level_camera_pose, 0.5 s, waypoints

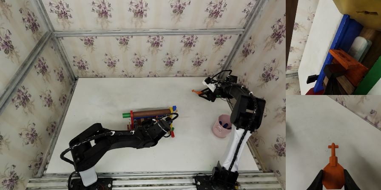R 393 789 672, -67 58 46, 59 3 81, 33. L 44 775 450, 3 55 83, 44 74 -50, 0. Camera 875, 0 77 64, 100 0 0
R598697418433558546559503581033 L511694362503555583544574450000

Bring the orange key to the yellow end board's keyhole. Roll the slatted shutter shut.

R585691398425558533540500592021 L518696362507557582545572446000
